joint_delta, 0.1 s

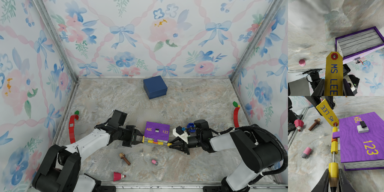R joints 20 97 25 21 -59 -30, 222 -70 35, 2 91 -40, 96 -13 -26, 16. L joints -24 78 39 -20 37 -106, 234 87 83, 12 -72 -68, 93 -17 33, 29. Camera -119 70 881, 62 0 -78, 0 -100 0

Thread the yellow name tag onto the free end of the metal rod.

R500504499506504500494 L493470454553490513495
